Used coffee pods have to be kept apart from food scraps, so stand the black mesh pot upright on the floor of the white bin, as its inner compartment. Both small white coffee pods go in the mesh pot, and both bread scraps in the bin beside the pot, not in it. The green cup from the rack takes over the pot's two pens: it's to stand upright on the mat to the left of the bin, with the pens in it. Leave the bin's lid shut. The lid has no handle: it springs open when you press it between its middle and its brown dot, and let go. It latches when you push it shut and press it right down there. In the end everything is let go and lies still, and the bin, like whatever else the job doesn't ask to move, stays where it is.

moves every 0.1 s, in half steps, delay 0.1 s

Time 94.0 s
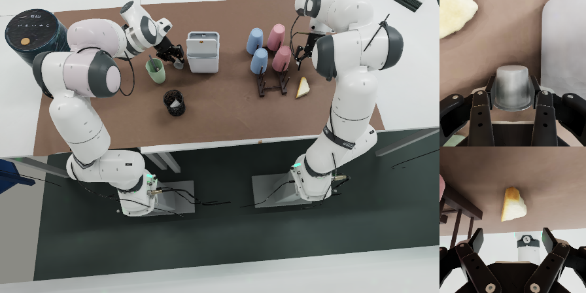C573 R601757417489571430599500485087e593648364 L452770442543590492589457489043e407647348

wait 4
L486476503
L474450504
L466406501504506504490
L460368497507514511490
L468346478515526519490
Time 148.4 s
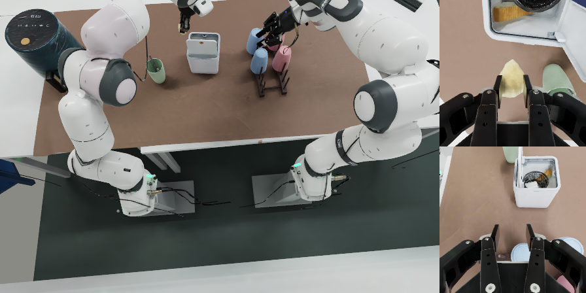C573 R539716430430571494499507600043e606631321 L463724452462592506502507400028e422650348

L545516515498500532490
L533514516498498528490
L529512512498498526490
L525510512499500520490
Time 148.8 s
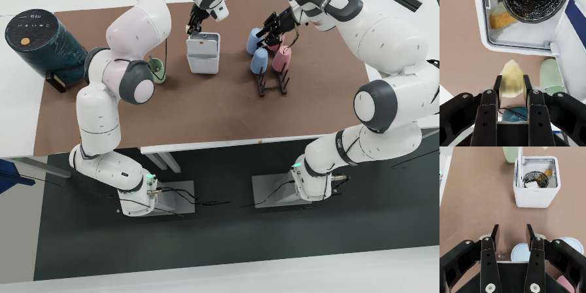C573 R539716430430571494499507600043e606631321 L468725452449586504502506400028e431659354

L521516512499500514490
L513520511499500510490
L507522511499500508490
L505524508499500508490
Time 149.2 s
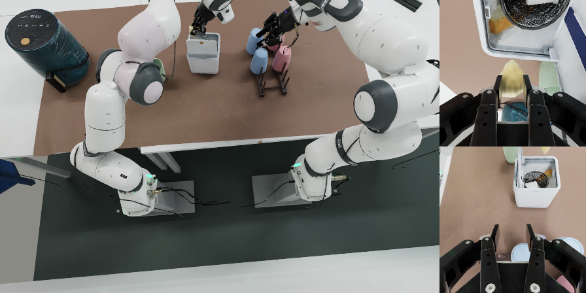C573 R539716430430571494499507600043e606631321 L471727452446584504502505400028e435663356

L508524507499500510490
L508522505499502510490
L510516505499502508490
L508512505499502508490
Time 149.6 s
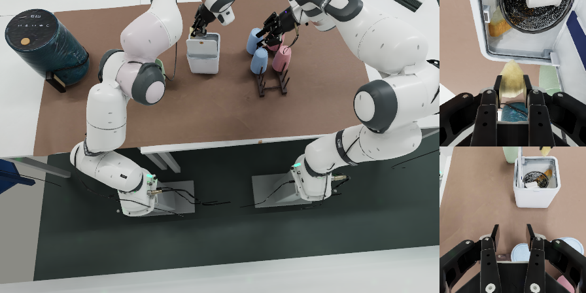C573 R539716430430571494499507600043e606631321 L471729452445583503502505400028e436665357

L506508506502500506490
L504506506502500506490
L504506506502500506490
L504506506500502506490
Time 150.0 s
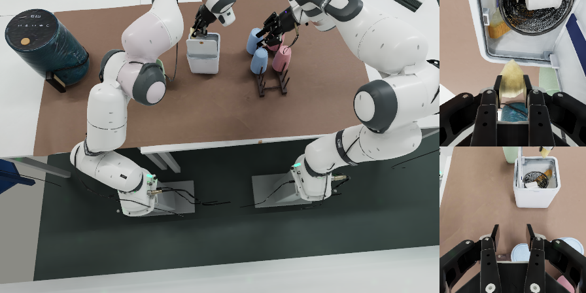C573 R539716430430571494499507600043e606631321 L471729452444583503502505400028e437666357

L504506504
L504506504
L502504504
hold
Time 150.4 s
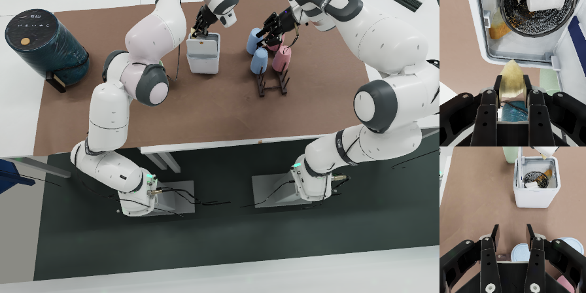C573 R539716430430571494499507600043e606631321 L472730452442582504502505400028e438667358

L498498502
L496496500
L498496500
hold
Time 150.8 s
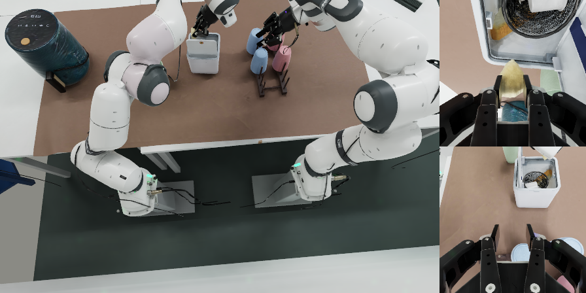C573 R539716430430571494499507600043e606631321 L472730453442582503502505400028e439668358

hold
hold
hold
hold
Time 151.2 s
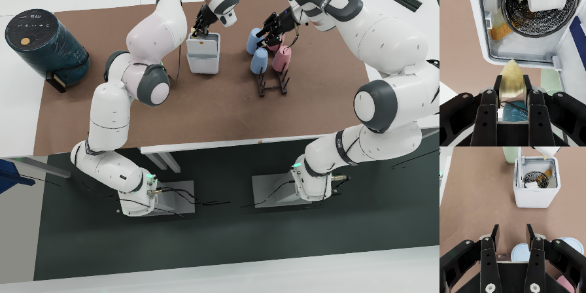C573 R539716430430571494499507600043e606631321 L472730453442582503501505400028e439668358

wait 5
L498520500
L500542500
L500542500
L502552502
L504554502
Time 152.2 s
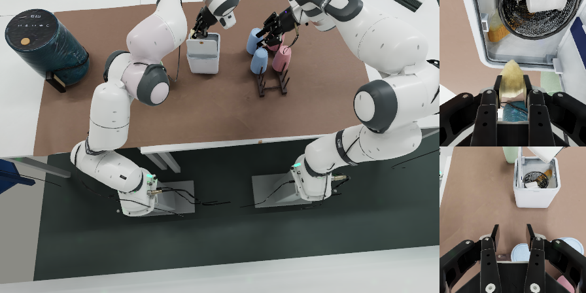C573 R539716430430571494499507600043e606631321 L471734453442581503500503400028e438668359

L506554502
L506548502504496498490
L506544500506496498490
L508538503506496496490
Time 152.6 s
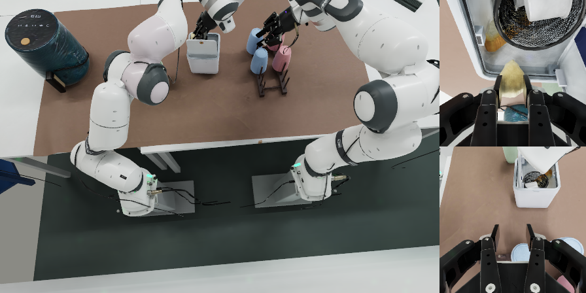C573 R539716430430571494499507600043e606631321 L471739453441581502499502400028e438668359

L508536503506496496490
L506534500506496496490
L504534500506494498490
L504532500506494498490
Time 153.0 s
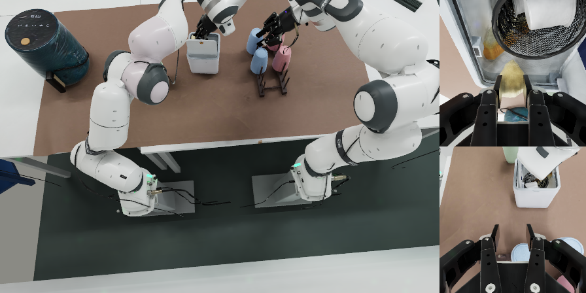C573 R539716430430571494499507600043e606631321 L471743452442581503499503400028e438669359

L506526500506494498490
L508522503506496496490
L508518503506496496490
L508516503506496496490
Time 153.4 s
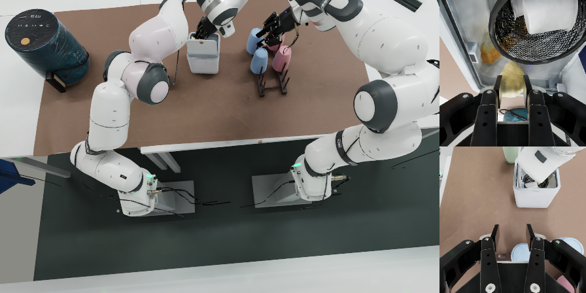C573 R539716430430571494499507600043e606631321 L471744452441581503499503400028e438669359

L506514502506496496490
L506514502506496496490
L504512500504496498490
L502506498
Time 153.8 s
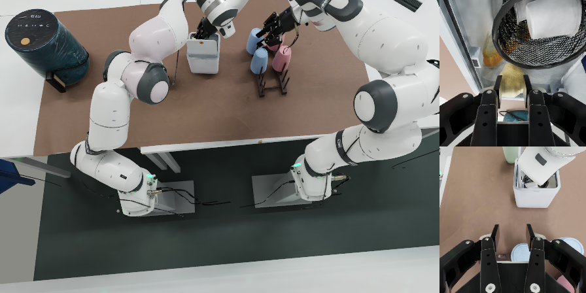C573 R539716430430571494499507600043e606631321 L472746453442581504500505400028e438669359

hold
hold
hold
hold
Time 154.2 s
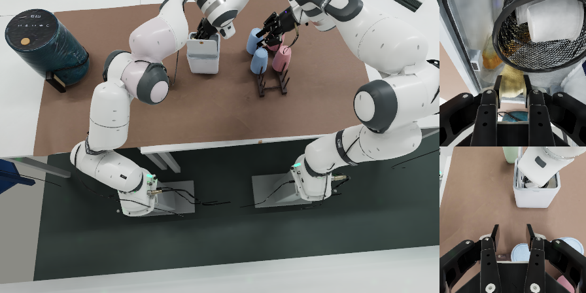C573 R539716430430571494499507600043e606631321 L472746453442581504501505400028e438669359

L502498498500500500516
L502498498500500500516
L502498498500500500516
L502498498500500500510
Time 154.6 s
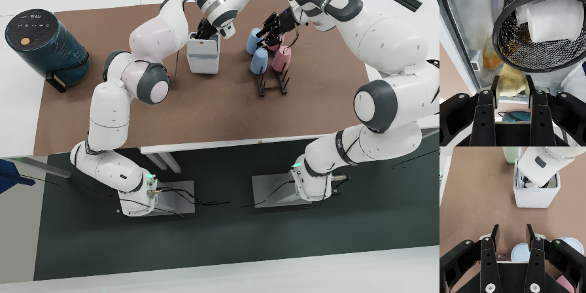C573 R539716430430571494499507600043e606631321 L472746453442581504501505400044e438669359

L502498498
L502498498
L500498500
hold
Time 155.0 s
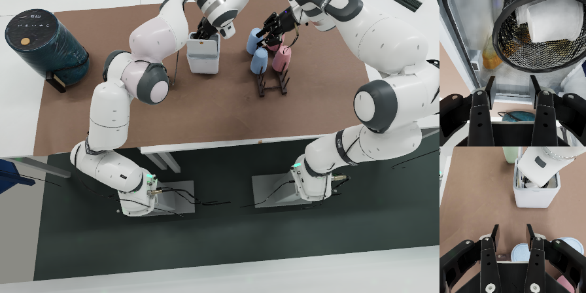C573 R539716430430571494499507600043e606631321 L472746453442582504501505400044e437669359

hold
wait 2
L504474498
L506450498
L510408497497500492500
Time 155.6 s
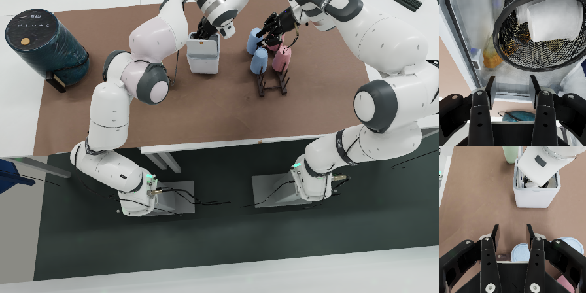C573 R539716430430571494499507600043e606631321 L472744453442582504501506400044e437668359

L514376495493500483500
L513368491486502469500
L511372487481502456500
L508396475478504450500
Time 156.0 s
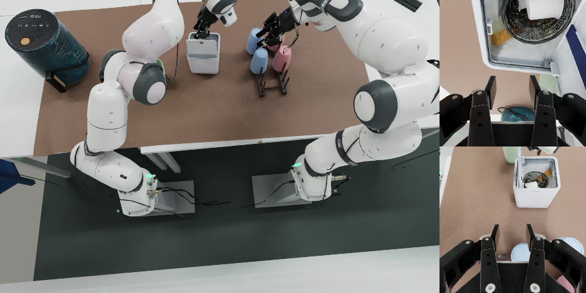C573 R539716430430571494499507600043e606631321 L474725452451587503503505400044e435663357

L507414466478504448500
L510438447478504446500
L515454431480506448500
L518472415484508449500
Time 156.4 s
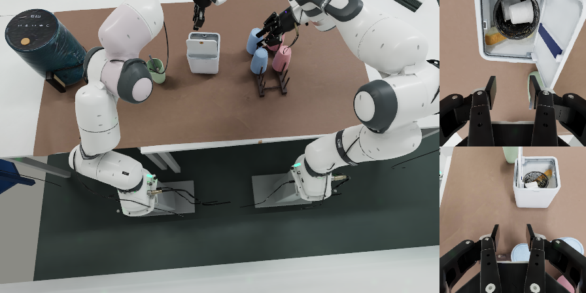C573 R539716430430571494499507600043e606631321 L476712447477597494504495400044e426655352

L517480401486508451500
L508492418489506465500
L502496414490506467500
L509498410491506463500
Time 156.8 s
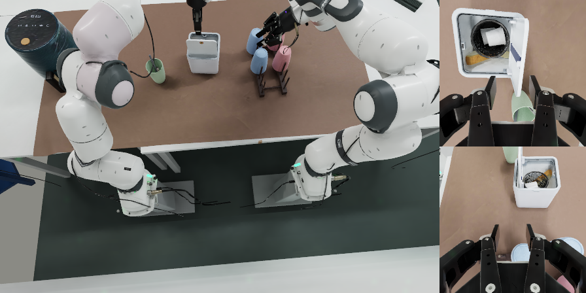C573 R539716430430571494499507600043e606631321 L480709435498599488501488401044e418645342

L510500425493506465500
L506504420495504464500
L508508416495504462500
L507508430497504466500
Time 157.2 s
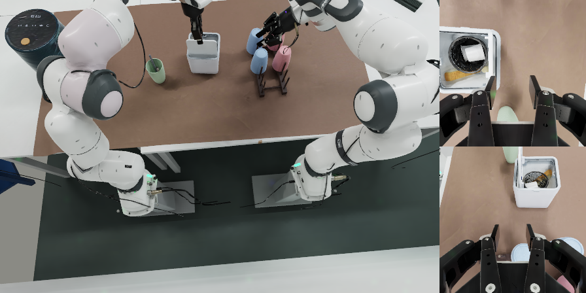C573 R539716430430571494499507600043e606631321 L483709423515597482498482402044e414639332

L500526450500504476500
L498536472503504484500
L503542484503504488500
L505540490501504488500
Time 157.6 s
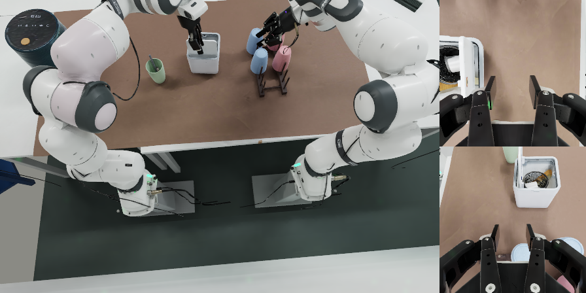C573 R539716430430571494499507600043e606631321 L482715416522596482497482402044e412636324

L506526496501504488500
L506516500503504490500
L506510504503504490500
L506508504503504490500
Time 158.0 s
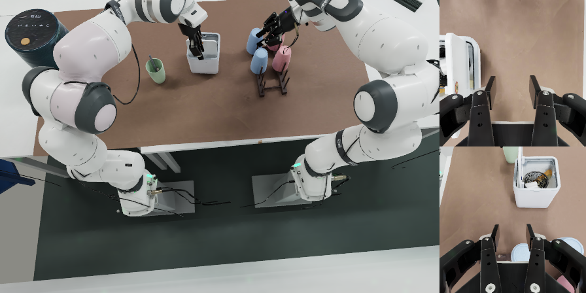C573 R539716430430571494499507600043e606631321 L482720415523596481497481402044e412636323

L506510504503504490500
L506510504503504490500
L508512505503504490500
L508506505503504490500
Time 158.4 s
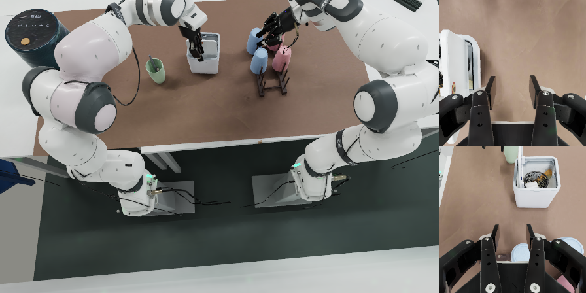C573 R539716430430571494499507600043e606631321 L482723415523596481497482402044e412636323

L508500505503504490500
L510494505503504490500
L510492505501504490500
L510490505501504490500
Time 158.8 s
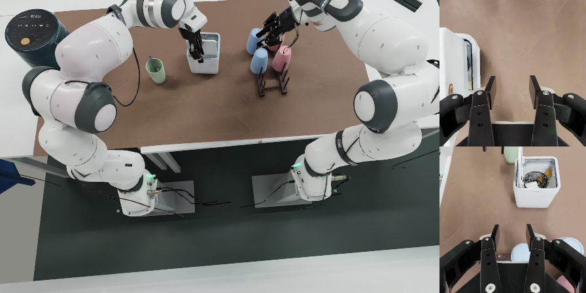C573 R539716430430571494499507600043e606631321 L482724415523596481497482402044e412636323

L510492507503504490500
L506492506503504492500
L502494504
L500496502
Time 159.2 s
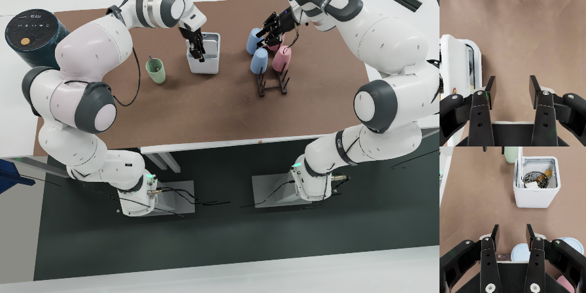C573 R539716430430571494499507600043e606631321 L483723416526595482494483402044e412636323

hold
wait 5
L500502522
L503502544
L505504573
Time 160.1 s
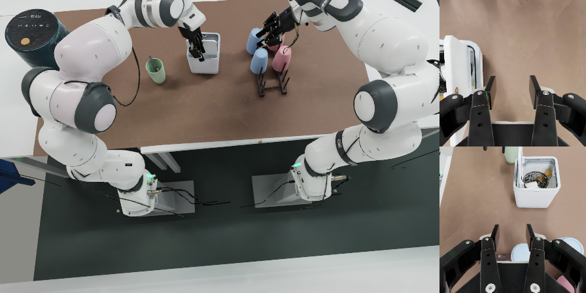C573 R539716430430571494499507600043e606631321 L483722417527595482494483402044e412636325

L507508599
L505522615
L505534621496500506500
L505552615494500506500
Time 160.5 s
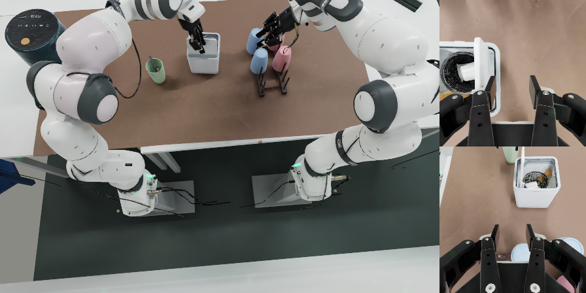C573 R539716430430571494499507600043e606631321 L484722429529594484494485401044e412639333

L506564607494500506500
L506552579493500508500
L505556565495500508500
L504554554497500510500
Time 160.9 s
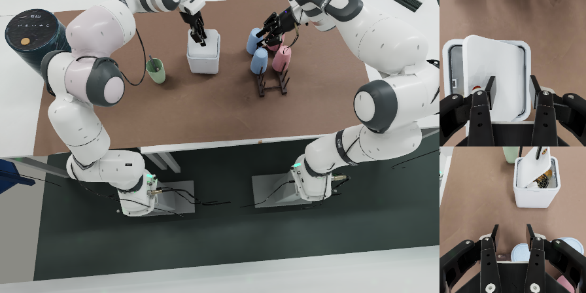C573 R539716430430571494499507600043e606631321 L485729440530594482493484402044e412646345

L501552546497500510500
L501552540499498510500
L499550536499498510500
L499548534499498510500
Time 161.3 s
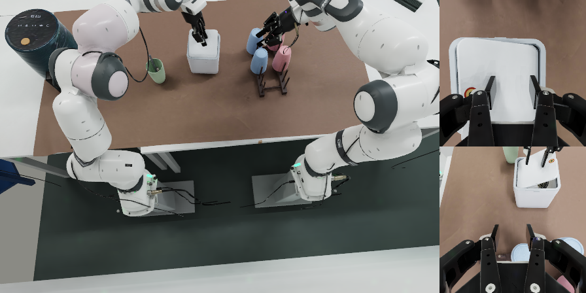C573 R539716430430571494499507600043e606631321 L485735444530594481493483402044e413649350

L500544530501498508500
L500536528501498508500
L498536524501498508500
L498536522501498510500
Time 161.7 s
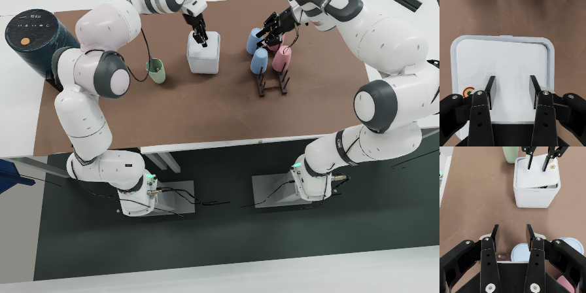C573 R539716430430571494499507600043e606631321 L485738445530593481493482402044e413651352

L498540522501498510500
L497544520501500510500
L497542520501498508500
L497536518501498508500
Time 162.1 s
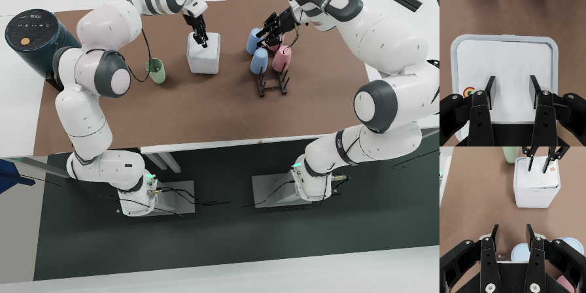C573 R539716430430571494499507600043e606631321 L485739446530594481493483402044e413651353

L497532516501500508500
L495530516501500510500
L495528514501500510500
L495528514501500510500
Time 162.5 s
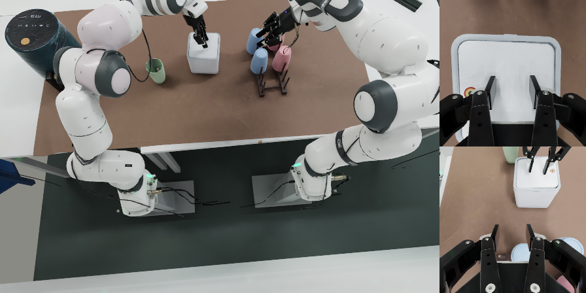C573 R539716430430571494499507600043e606631321 L485740446529594482493483402044e413652353

L497526514499498508500
L499520512498496506500
L499514510
L498514506
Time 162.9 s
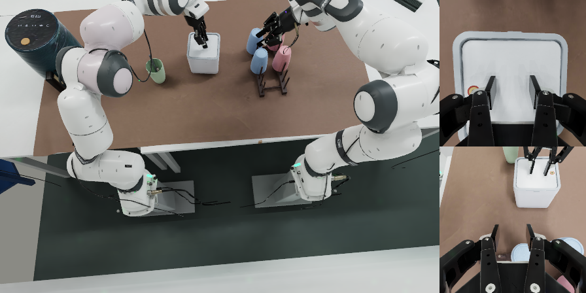C573 R539716430430571494499507600043e606631321 L485742447527595483494484402044e414653354

L498514504
L498514502
L496514502
L496490502
L496464502
